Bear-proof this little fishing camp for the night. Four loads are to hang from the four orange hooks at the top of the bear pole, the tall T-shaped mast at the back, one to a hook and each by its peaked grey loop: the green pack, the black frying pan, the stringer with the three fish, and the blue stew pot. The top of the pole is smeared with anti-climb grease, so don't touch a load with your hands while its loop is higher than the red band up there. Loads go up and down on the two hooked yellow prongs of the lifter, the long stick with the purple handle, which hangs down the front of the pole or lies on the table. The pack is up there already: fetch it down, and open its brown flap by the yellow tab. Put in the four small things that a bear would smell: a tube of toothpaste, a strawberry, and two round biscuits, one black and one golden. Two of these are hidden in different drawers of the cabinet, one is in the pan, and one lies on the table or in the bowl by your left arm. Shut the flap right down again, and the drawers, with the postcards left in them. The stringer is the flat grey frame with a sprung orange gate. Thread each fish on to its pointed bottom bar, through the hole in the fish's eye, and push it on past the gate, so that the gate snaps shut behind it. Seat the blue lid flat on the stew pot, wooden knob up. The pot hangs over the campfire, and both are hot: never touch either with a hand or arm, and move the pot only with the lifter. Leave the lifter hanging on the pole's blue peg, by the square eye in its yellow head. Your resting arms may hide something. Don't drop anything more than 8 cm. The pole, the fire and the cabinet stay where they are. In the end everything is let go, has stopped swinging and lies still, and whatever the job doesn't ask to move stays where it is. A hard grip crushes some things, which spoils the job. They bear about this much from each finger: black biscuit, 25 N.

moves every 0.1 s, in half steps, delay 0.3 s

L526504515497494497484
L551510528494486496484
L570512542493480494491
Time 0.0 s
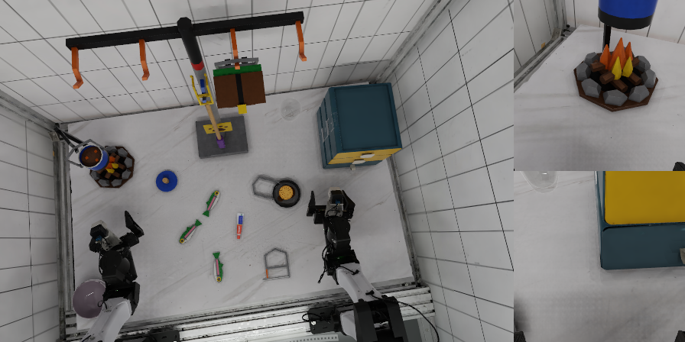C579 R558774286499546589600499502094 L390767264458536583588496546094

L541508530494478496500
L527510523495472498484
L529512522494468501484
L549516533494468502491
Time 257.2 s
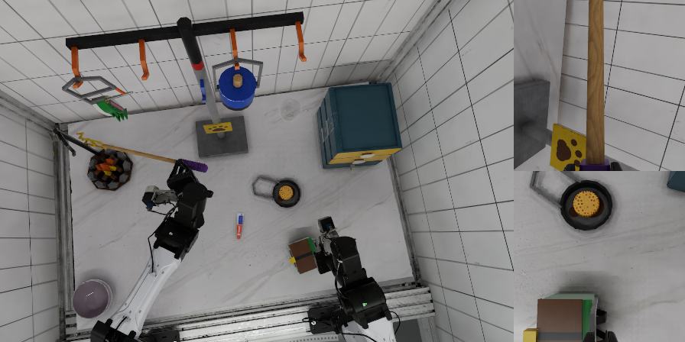C579 R544745248482584551594499533008 L449734302472546584481411542020

R477548440566552511493 L594532460464542542490
R489546455570542522500 L582538458464540544490
R495538467570534531500 L572544454463540546490
R507534480561524535500 L559550451466538547490
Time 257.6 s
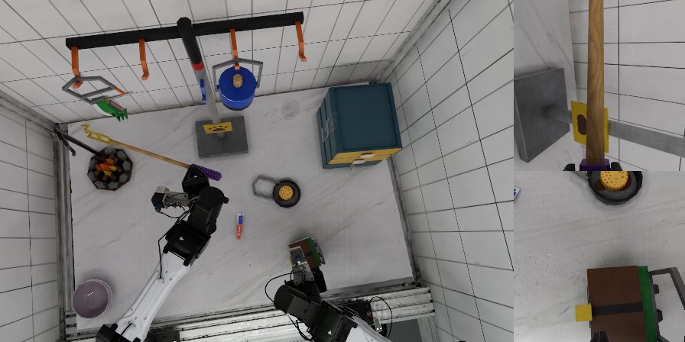C579 R531755231493579561596489525000 L459732297475551582500415552020

R506530484553514538500 L552554449467538549490
R506510499538510534500 L542556447469538550490
R504494509528508525500 L535556446472538551490
R500480515519508520500 L530558444472538551490
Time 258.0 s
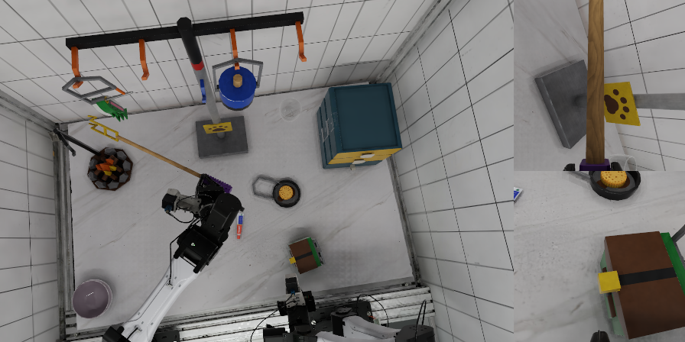C579 R528767221494561579598489516000 L466733290474556578524425562020

R504480514517504510500 L527550441473538549490
R506482513517502504500 L524534440477538547490
R507484512515500500500 L523526438479538546490
R508488509514498496500 L519522437480538544490
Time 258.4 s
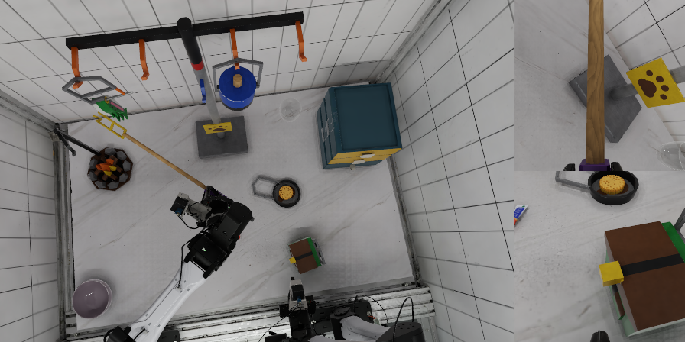C579 R528770220491553584599500511000 L467741282469560574550444566020

R509492507508498494500 L515526439480536544490
R509494505506498493500 L492524440483540536490
R505496502 L472522440485542530490
L444518441489548520490
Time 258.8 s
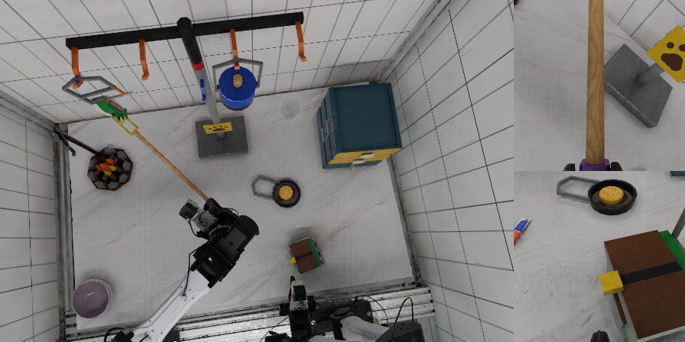C579 R528768221490549587599502510000 L467745274466559573569464562020

L436512451494554511490
L425520463498558505490
L430528474500564504490
L439536485504570505490
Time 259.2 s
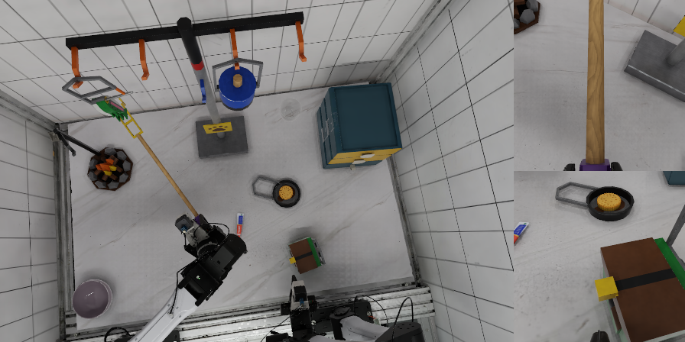C579 R529767222491547588599500510000 L456748263466559573583483553020

L447536492509576505490
L457530501516580506490
L466522508522582506490
L483510516529584507490
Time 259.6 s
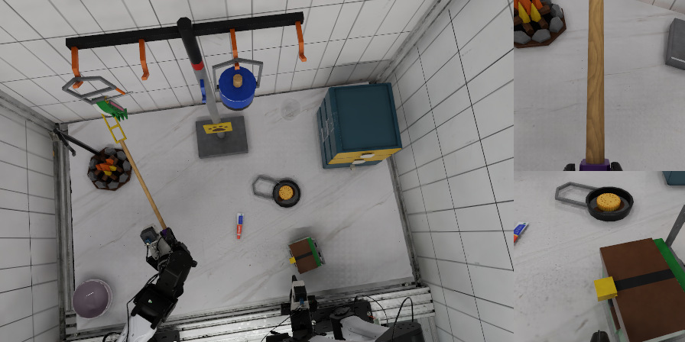C579 R529767222491547588599500511000 L433754254474560575591490540020

L492500521535586507490
L504484524542586506490
L508472525548586505490
L518462523553586506490
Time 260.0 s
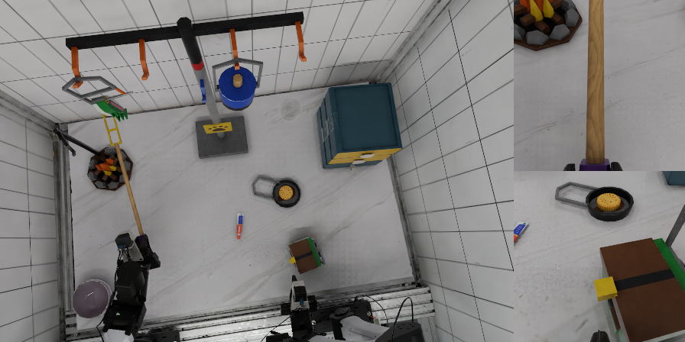C579 R529767222491547588599500511000 L414764250486560579597494522020

L525456518554586505490
L534446514557584506490
L539436509559582505490
L551440507548568505490
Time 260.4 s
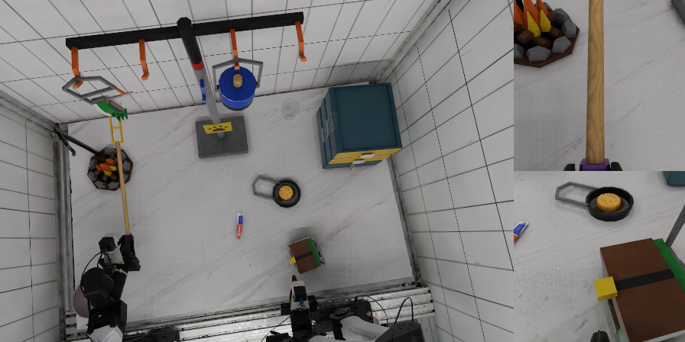C579 R529767222491547588599500511000 L403767251503552586600493501020

L557444506539556505490
L559446505533546505490
L553456506528538505490
L545462504523532503490
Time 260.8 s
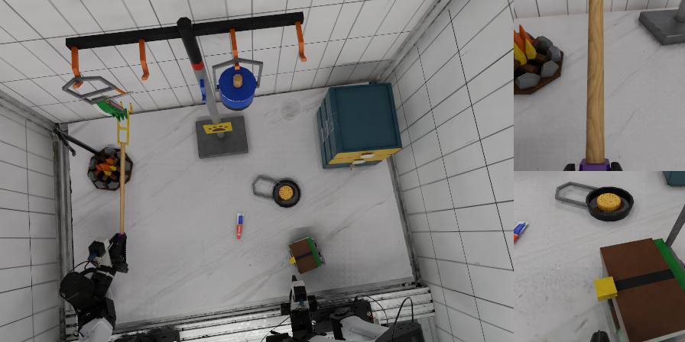C579 R529767222491547588599499511000 L400765252520539590598493481020

L541466504520530502490
L538472501518526501490
L531478502513522501490
L526482500511518500490
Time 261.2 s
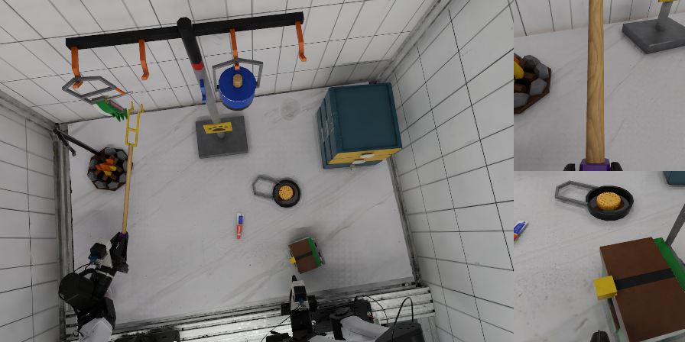C579 R529767222491547588599499511000 L402762253526534590596497473020

L521488498506514498490
L514494498503508497490
L508498499
hold
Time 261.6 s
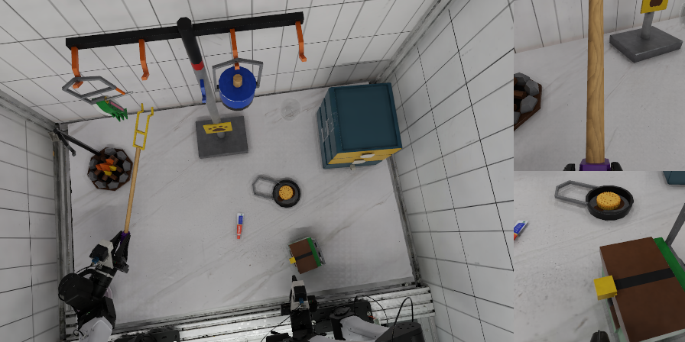C579 R529767222491547588599499511000 L405759253533528590594500466020

hold
L497504499
L497504499
L497504499
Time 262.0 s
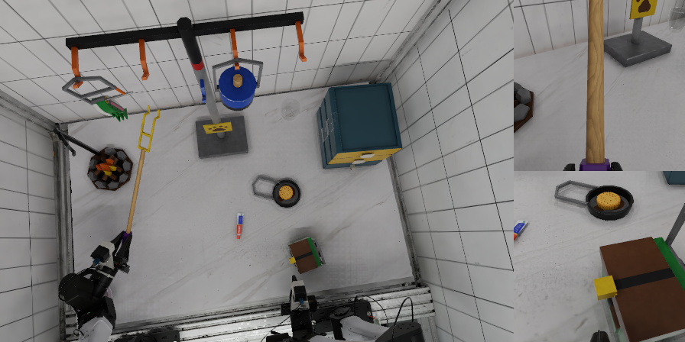C579 R529767222491547588599499511000 L406758253536526589593500462020

L497504499
L499504498
L497504499
L497504499
L499504498
R498524512 L499504498
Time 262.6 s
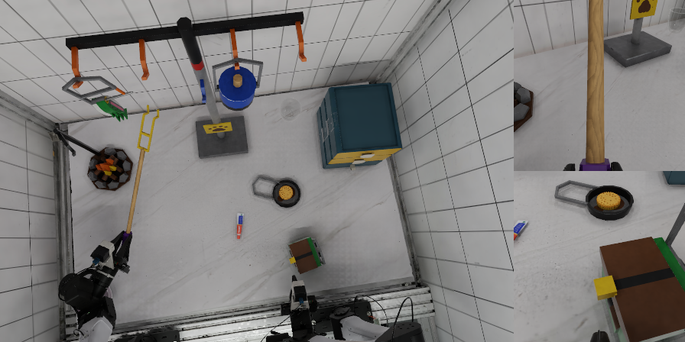C579 R529767222491547588599499511000 L406758253536526589593500463020

R496548521 L499504498
R496570530 L499504498
R491576534 L499504498
R478554535501498506500
R473532538500496511500
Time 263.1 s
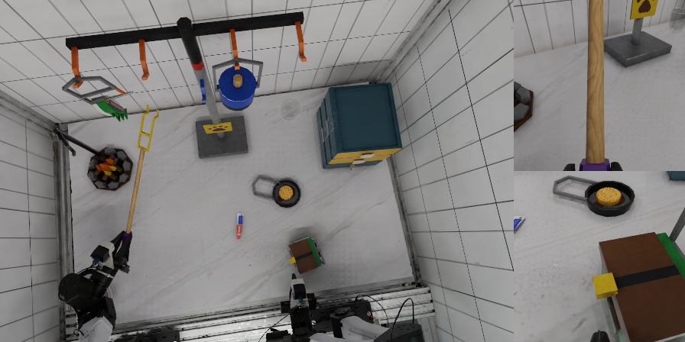C579 R530772223492548588599498511000 L406758253536526589593499463020

R467510540501496513500
R470502541500494511500
R473496529501494508500
R478494516501494508500
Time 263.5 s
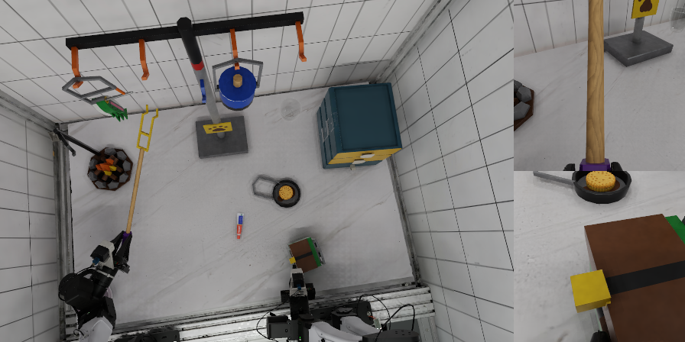C579 R531781229494548588600496509000 L406759253536527590593499463020

R483494505501494506500
R491496504501498506500
R497486503
R499472503
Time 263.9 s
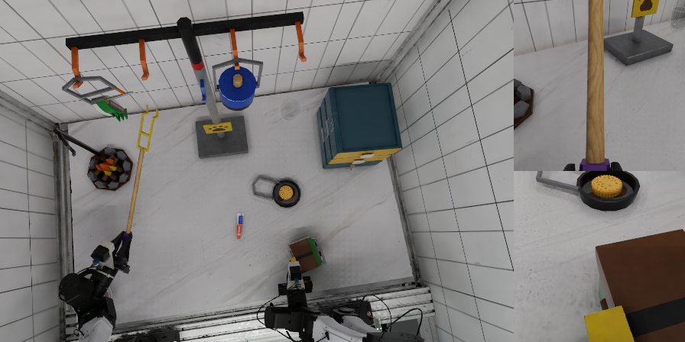C579 R528781233492548587599497510000 L406759253536527589593499463020

R501460502
R502456504
R502454504
R503454503
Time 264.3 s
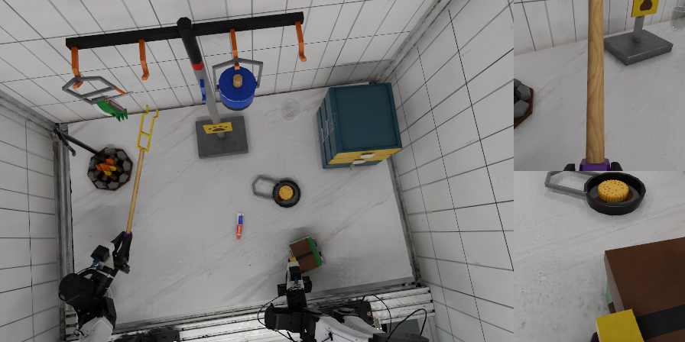C579 R527779233490548587599500512000 L406759253536527589593499463020

R508454503
R511454506
R514456507
R517456508
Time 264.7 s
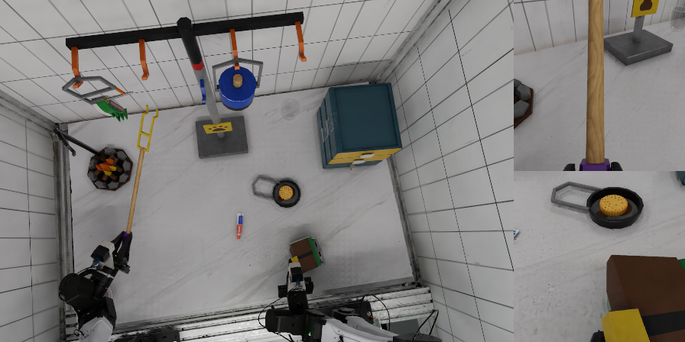C579 R527772233489547587599501512000 L406759253536527589593499463020

R519458509
R522458510
R526460510
R526460510
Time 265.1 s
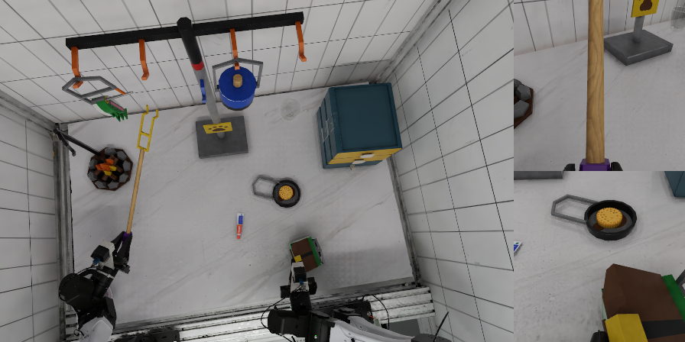C579 R529766234489547588599501512000 L406759253536527589593499463020

R527464512
R527466512
R530470513
R530472513
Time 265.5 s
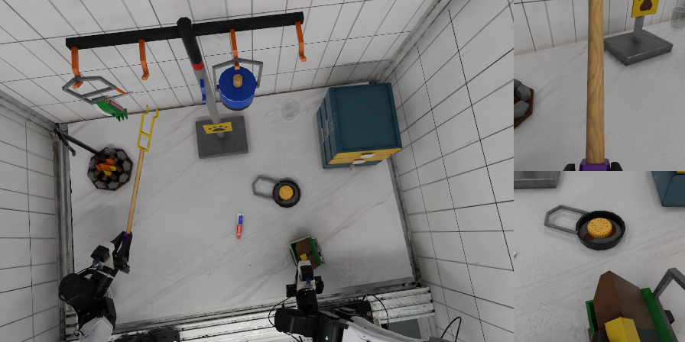C579 R533761235490547588599501511000 L406759253536527589593499463020

R530476513
R524482511
R519488509498494496500
R509494505498494496500
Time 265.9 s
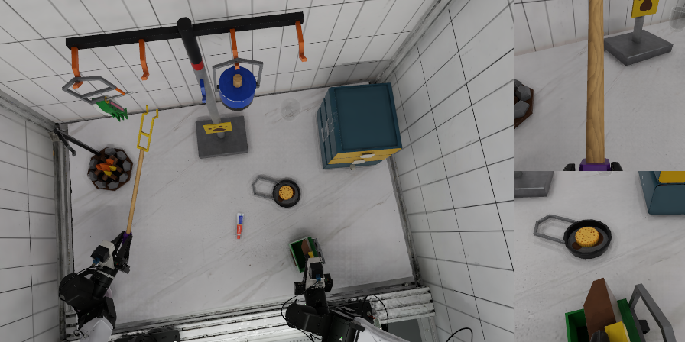C579 R539756238491547588600502509000 L406759253536527589593499463020

R506498504
R506502504
R514502507
R514502507
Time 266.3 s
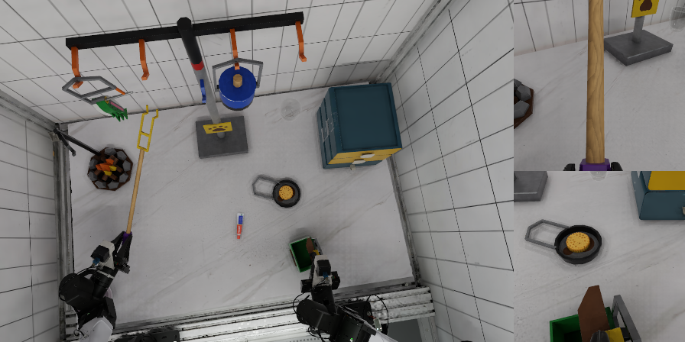C579 R542755239491547588600500510000 L406759253536527589593499463020

R509502507
hold
R494498502
R493498503502498506500
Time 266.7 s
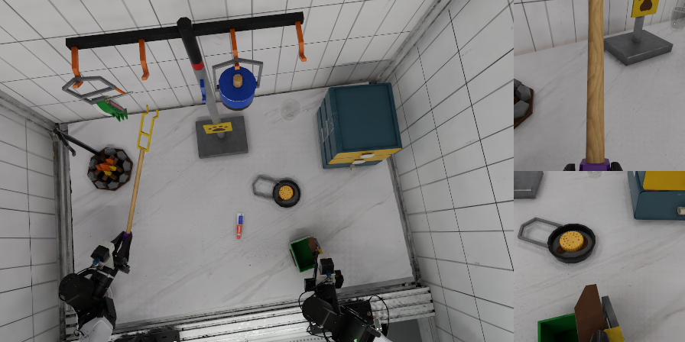C579 R545755240492548588600499510000 L406759253536527589593499463020

R494496502502498506500
R494496502502500506500
R497494503502500506500
R497496503
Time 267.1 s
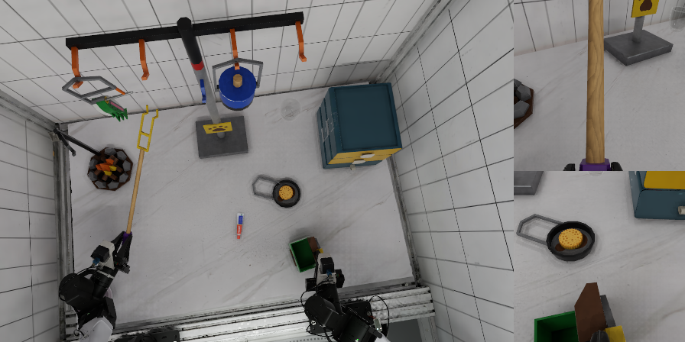C579 R545755240491549587599498511000 L406759253536527589593499463020

hold
hold
hold
hold
